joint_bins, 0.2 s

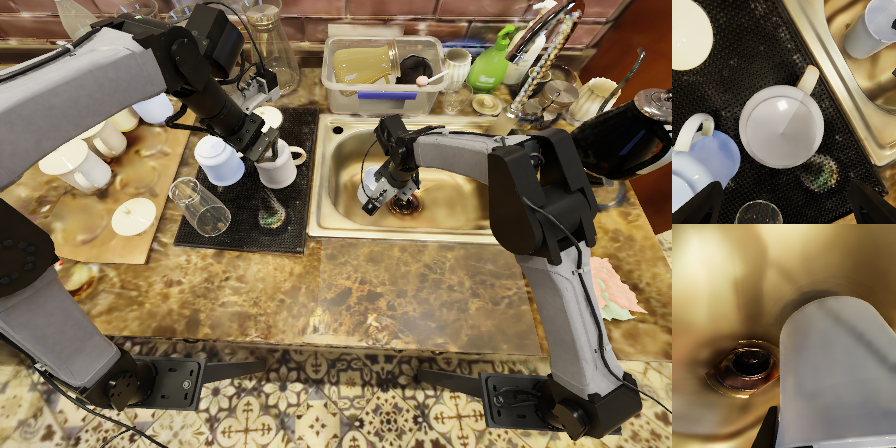R joints 28 148 110 -39 7 -113, 474 -124 82, 23 -1 -97, 63 76 15, 8. L joints -20 115 103 -60 5 12, 427 184 303, 25 -17 -95, -54 -84 1, 91. Camera 56 0 734, 43 3 -90, 4 -100 -2

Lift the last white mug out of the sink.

125 121 117 134 111 132 0 129 123 141 110 128 129 255
